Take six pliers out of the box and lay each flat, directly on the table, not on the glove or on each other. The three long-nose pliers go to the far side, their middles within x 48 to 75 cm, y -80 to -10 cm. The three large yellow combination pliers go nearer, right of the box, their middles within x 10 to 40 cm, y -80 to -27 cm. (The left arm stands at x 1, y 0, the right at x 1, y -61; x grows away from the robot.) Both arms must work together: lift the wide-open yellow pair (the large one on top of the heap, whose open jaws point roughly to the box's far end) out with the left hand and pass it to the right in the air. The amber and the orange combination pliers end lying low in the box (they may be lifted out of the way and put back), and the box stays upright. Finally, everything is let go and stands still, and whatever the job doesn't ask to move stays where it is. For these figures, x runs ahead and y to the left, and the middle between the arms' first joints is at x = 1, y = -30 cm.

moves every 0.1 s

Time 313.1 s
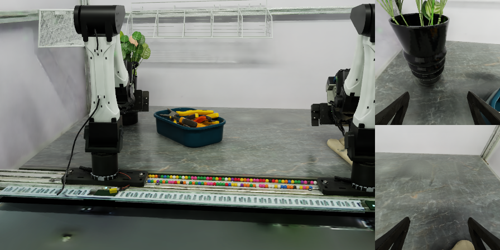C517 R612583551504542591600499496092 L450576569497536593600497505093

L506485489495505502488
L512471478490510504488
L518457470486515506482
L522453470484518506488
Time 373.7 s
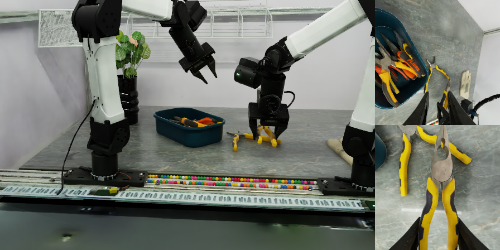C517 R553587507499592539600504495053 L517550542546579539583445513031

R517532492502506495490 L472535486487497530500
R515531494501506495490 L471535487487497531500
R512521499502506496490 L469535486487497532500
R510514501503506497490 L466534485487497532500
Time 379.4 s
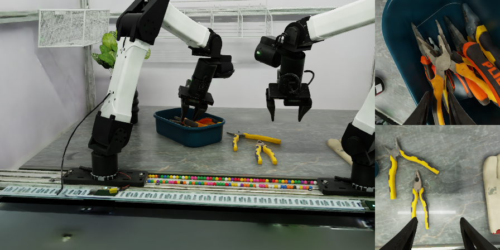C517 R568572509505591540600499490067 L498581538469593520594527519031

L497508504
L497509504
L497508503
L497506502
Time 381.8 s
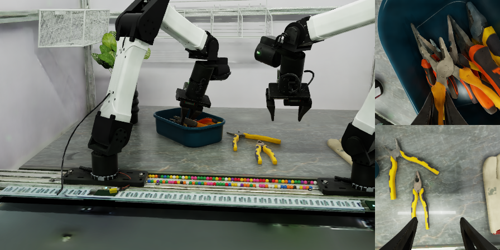C517 R567572509505591541600499490067 L496583539469593518594528519018

L488469506
L488462509503500499490
L489452510505501498490
L490445510507501497490
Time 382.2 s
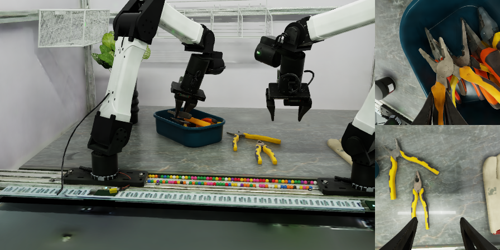C517 R567572509505591541600499490067 L492577540466593514593531518018

L495436509509501495490
L498431508511500495490
L500445507510500495490
L498463504508500497490
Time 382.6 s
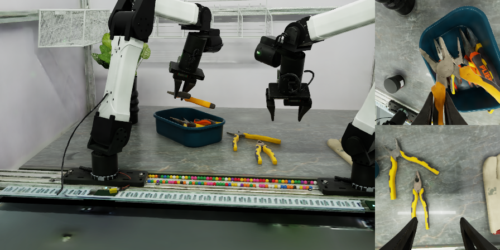C517 R567572509505591541600499490067 L491562542470594519595526519018

L497479501505500499490
L498485503505500499490
L500485506507500498490
L502486508507500497490
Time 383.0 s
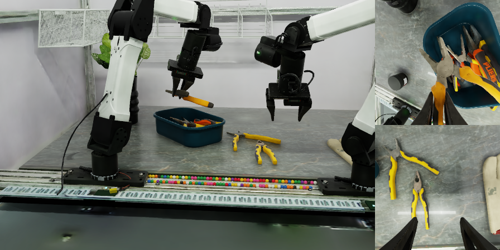C517 R567572509505591541600499490067 L490561540469593517594528518018

L502486508507500497490
L502487507507500497490
L501490506506500498490
L501495505504500499490
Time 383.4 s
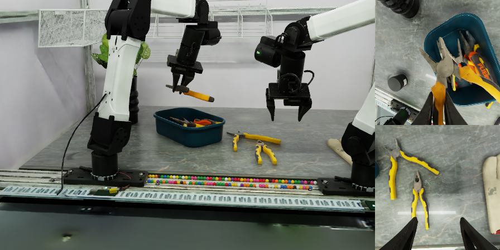C517 R567572509505591541600499490067 L490558541471593522595525520018

L501500504
L501502503
L501502502
L501503501
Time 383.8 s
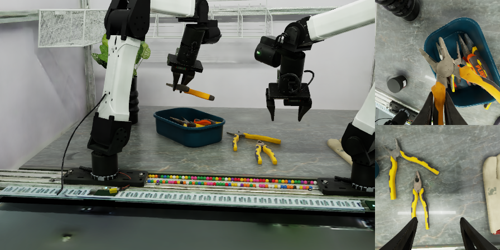C517 R567572509505591541600499490067 L491557542472593523595524520018

L500503500
L500503500
L500502500
L500502499
L500502499
L499502499
L500502499
L500502499
L500502499
L500502500
L500502500
R487500506500499501495 L486502496499502500490
R473501513500497502495 L472502493499504498490
R463501518499497503500 L462502490499505496490
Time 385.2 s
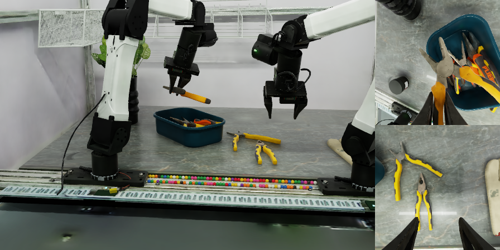C517 R564571512503591542600500491063 L485560541470593521595526519018

R457505518499496503495 L458495488501506493490
R456505517499496504495 L463491490502509490490
R459505514499496505500 L470494491502510490490
R458505515498496505494 L471498491501511491490
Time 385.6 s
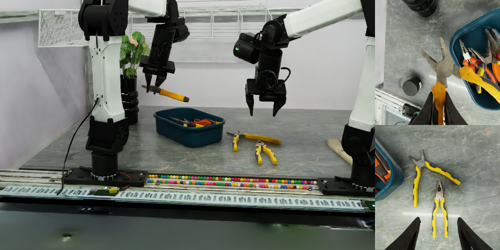C517 R552571518499590543600503495058 L469558537474594522596522516018

R456506515498496505494 L473501491500511491490
R455507515497496504500 L473501492501511490490
R454508514497496504495 L472499492501512489490
R455509514497496504495 L471499493502513489490
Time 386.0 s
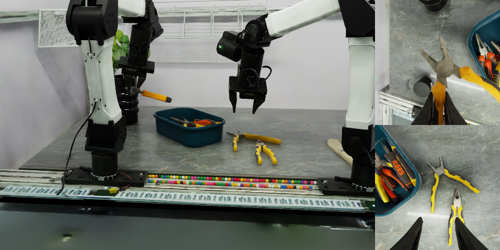C517 R538570525495590543600507499050 L456558534480596521598518511018

R458509512497496504500 L475499494502513489490
R458510512497495504494 L476500494503514490490
R456510512497495504495 L477500495503515489490
R456510513497495503500 L477500496503515489490
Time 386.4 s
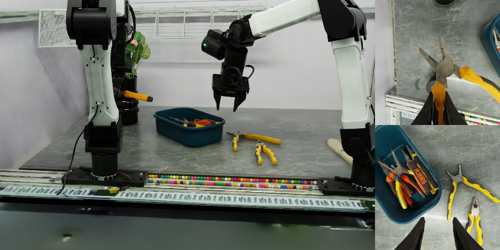C517 R526570531489589544599511502044 L442558530486597520599513506018

R454511513497495503495 L476499497504515489490
R456512512496494503495 L477500497505516489490
R461513509496494502500 L480500497505516489490
R475515502495495500500 L493500500505514491490
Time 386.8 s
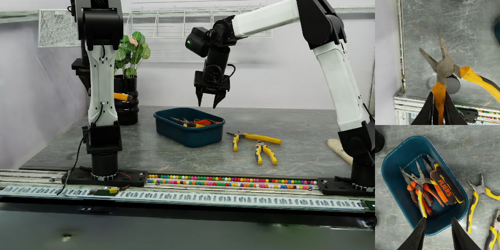C517 R512569537483588545599517505040 L429558527492598520600508501018

R479516499495495499494 L506499504505513492490
R481516499495495498494 L514499507505510492490
R479516500495495498500 L515499507505507492490
R482517499495495498500 L514499507505505493490
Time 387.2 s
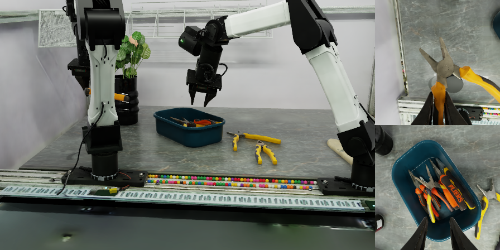C517 R507568540481587545598518506035 L428558527495598521600507494018

R486518497495495497500 L513499507505504493490
R488518496495496497500 L511500506504503494490
R488517496495496498500 L508500505504502495490
R488518496495496498500 L506500504503501496490
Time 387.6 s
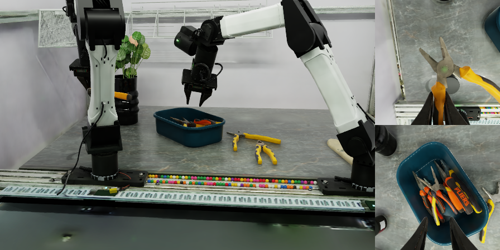C517 R503568541480587544598519508035 L431558528500597523600502491018

R489518496495496498500 L504500503502500498490
R489518496495496497500 L502499502
R492519494495496497500
R494519493495496497500
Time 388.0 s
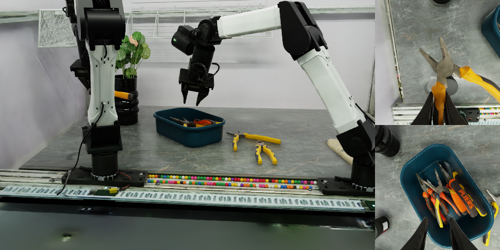C517 R501568542479587544598519508035 L431558528501597524600501491018

R496519492495496497500
R496519492495496497500
R496519492495497497500
R497519492495497497500
R497517494496497497500
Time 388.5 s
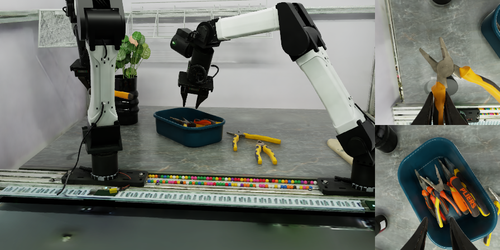C517 R501571541480589542598518509035 L431558528501597525600501491018

R498511495497498498500
R500504498
hold
hold
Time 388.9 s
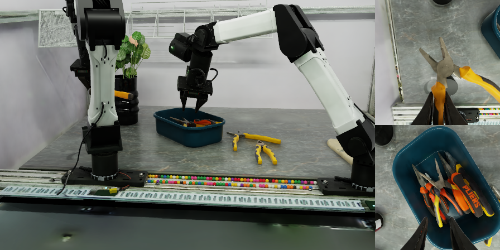C517 R500573540480590539598517511035 L431558528501597525600501491018

R500498501
R500498501
R500498501
R500498501
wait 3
R497511507501507500500
R495522512501514500500
R495523512501514500500
R497525510501512499500
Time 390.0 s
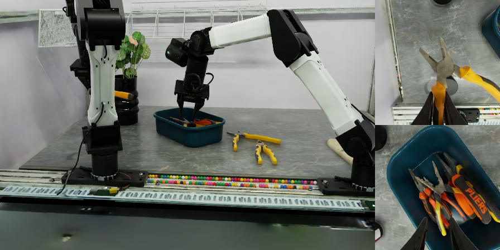C517 R499578542484590540599516502035 L431558528501597525600501491018

R498520509502510500500
R496513509503507501500
R495511509503505502500
R495512508503504501500
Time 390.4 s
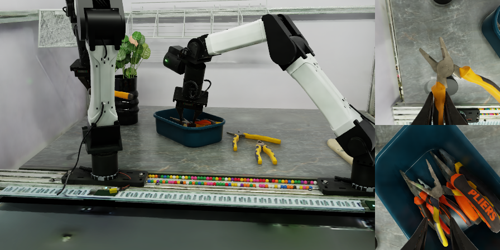C517 R499583543486590541599516497035 L431558528501597524600501491018

R496514508503503501500
R497516508502503500500
R498516507502502500500
R499517506
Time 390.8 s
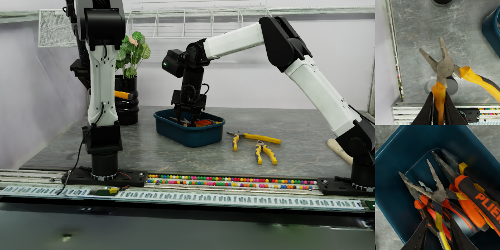C517 R497585544485590541598517497035 L431558528501597524600501491018

R500516506
R501517505
R502519505
R503519504501502498500
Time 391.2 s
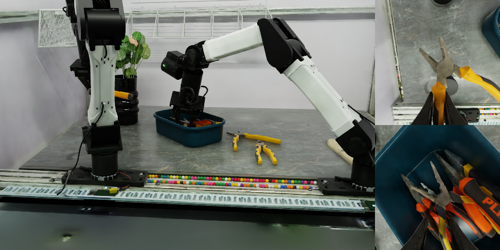C517 R496587545484589542598519497035 L431558528501597524600501491018

R504517503500502498500
R505514502500502498500
R506512502500502498500
R506512502500502498500
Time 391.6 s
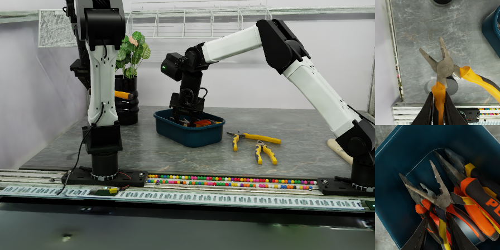C517 R496588546484589542598519497035 L431558528501597524600501491018

R506512502500502498500
R505510501
R504509500
R502508498
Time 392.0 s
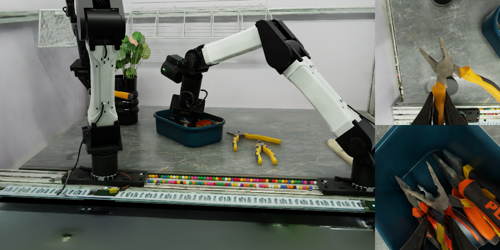C517 R496589546486588544598518496035 L431558528501597524600501491018

R501507497
R501506497
R500504497
R500503497
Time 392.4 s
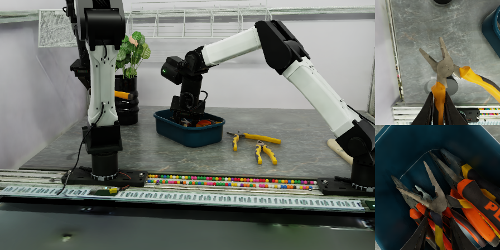C517 R497590546487589544598517496035 L431558528501597524600501491018

R499502497
R500502498
R500502498
R500502498
R499502498
R500501498
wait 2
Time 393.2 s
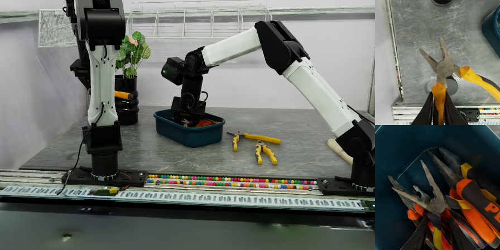C517 R497591546487589543598517495035 L431558528501597524600501491018

hold
hold
R500499500501500500465
R500499500501500500465
R499502498499501501480
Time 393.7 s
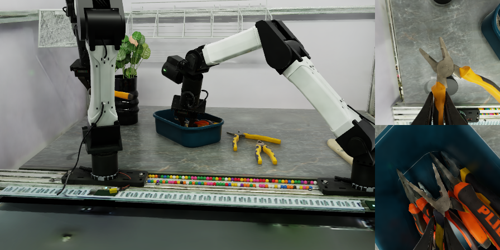C517 R498589547487589545599516496015 L431558528501597524600501491018

R499504497499501500486
R499504497499500500486
R499504497499500500486
R499504498
R499503498
R497498499501496506490
R495493499502491512490
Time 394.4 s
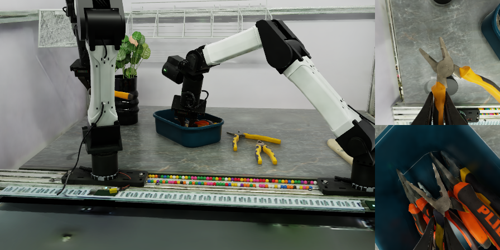C517 R498589547485588546598518497015 L431558528501597524600501491018

R492488500503487518490
R486482502503483522490
R477475504501482520490
R470469506500482517490
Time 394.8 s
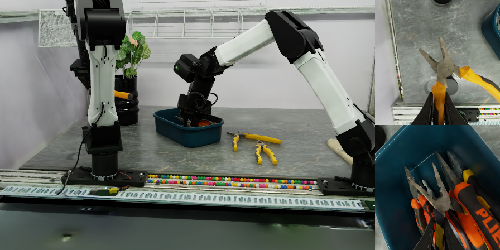C517 R499588547472585544596528508015 L431558528501597524600501491018

R462461508501482514490
R456453513502482514490
R452442515504483513490
R455434514506483512490
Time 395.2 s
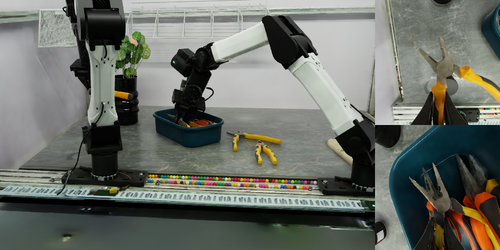C517 R490585548461586534592535518015 L431558528501597524600501491018

R468423511507488510490
R484414509509492506490
R494425508509496505490
R498441508510497504490
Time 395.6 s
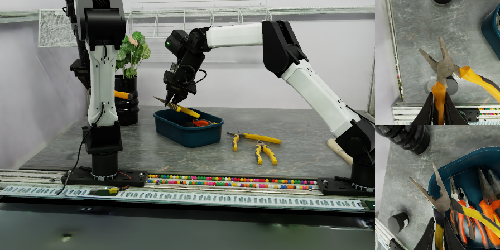C517 R483571549454584530589540524015 L431558528501597524600501491018

R502461507509498502490
R501467508509499502490
R498463511511499505490
R495458514512499507490
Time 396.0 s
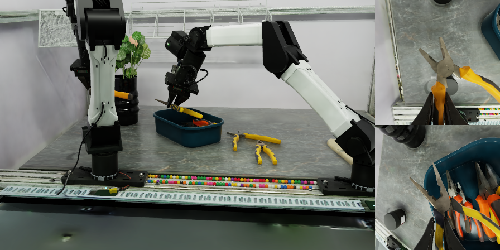C517 R485573547458587527590537524015 L431558528501597524600501491018

R494458514512499507490
R494459513511500507490
R496466511509501506490
R500477506506501504490
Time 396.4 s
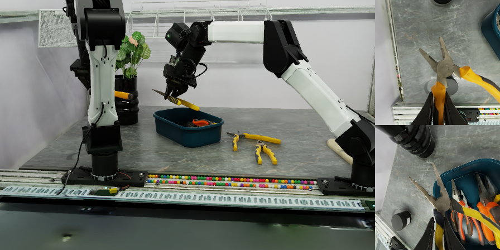C517 R483566550453582533588539528015 L431558528501597524600501491018

R502485503503501502490
R502490501
R502498500
R501504500
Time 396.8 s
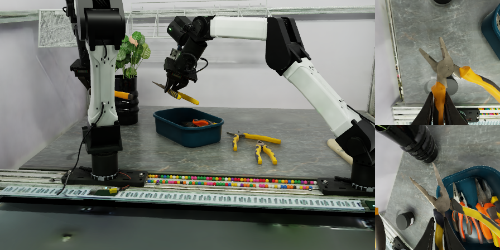C517 R483561551452580535587540529015 L431558528501597524600501491018

R501505500
R501505499
R501505499
R500505499
R500505499
R500505499
R501505499
R501504499
R500505499
R500504499
R501504499
R515506504498502498490
R529507509498503496490
R540506511497504495490
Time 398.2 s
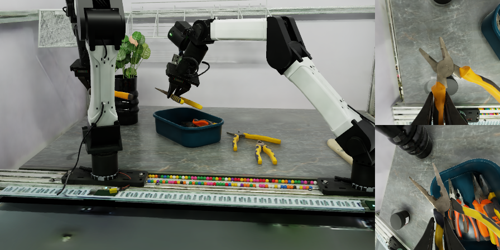C517 R487567550456584532589537526015 L431558528501597524600501491018

R535493514500503498490
R536483516502503500490
R536481513502502500490
R539486511501502498490
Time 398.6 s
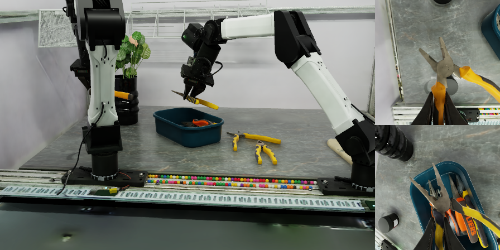C517 R500567555462586533592533520015 L431558528501597524600501491018

R530489510
R533493510500501498490
R537496509499501497490
R542496509499501496490
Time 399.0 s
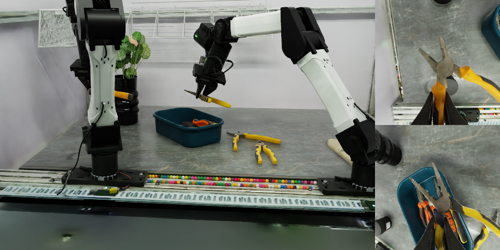C517 R510568560466588534594530516015 L431558528501597524600501491018

R535493507499501497490
R536492507499501497490
R537494506499501496490
R543497506498501495490
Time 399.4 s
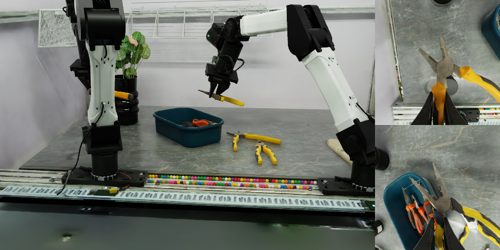C517 R521568564470589534595527512015 L431558528501597524600501491018

R536497504498501496490
R538497505497501496490
R539497505497501495490
R543498505497501495490
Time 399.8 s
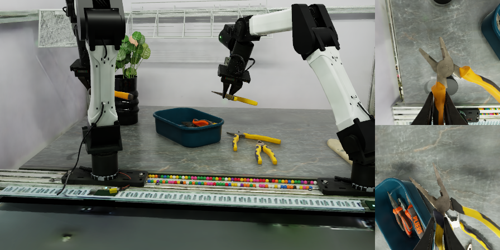C517 R533570568475591533597523508015 L431558528501597524600501491018

R536496503498501496490
R538496504498501495490
R539497503497501495490
R543498505497502494490
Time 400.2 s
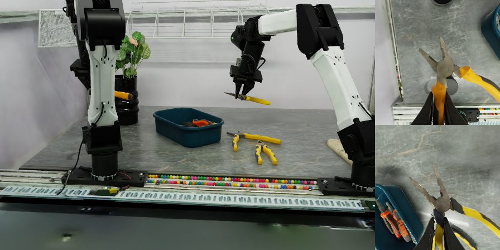C517 R544571571480593532598520504015 L431558528501597524600501491018

R537497504497502495490
R539497506497502495490
R539497507497501494490
R542499509497501494490
